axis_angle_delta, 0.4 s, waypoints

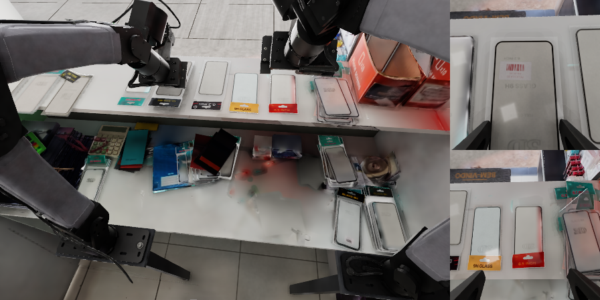R 362 -79 481, 61 1 -79, 0 -100 -1, 91. L 422 230 373, 57 -2 -82, -3 -100 1, 75. Camera -71 0 804, 53 10 -84, 12 -99 -5

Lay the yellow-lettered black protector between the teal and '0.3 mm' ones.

right position: 0.0 0.0 0.0; rotation: -0.69 0.10 0.72 0.6; gripper: 9.2
left position: 1.1 0.0 -1.5; rotation: 0.42 -0.52 0.75 2.0; gripper: 7.0
